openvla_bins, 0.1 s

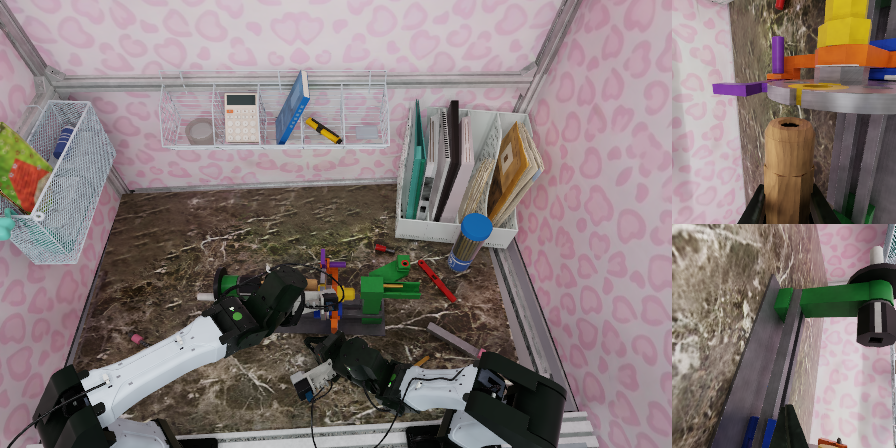R -60 265 892, -75 -21 63, -21 -82 -53, 0. L -89 135 867, 22 -19 96, 0 98 19, 26. Camera 979, 0 -57 -82

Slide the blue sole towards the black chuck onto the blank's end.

128 128 128 128 128 128 0 128 128 130 128 127 127 0
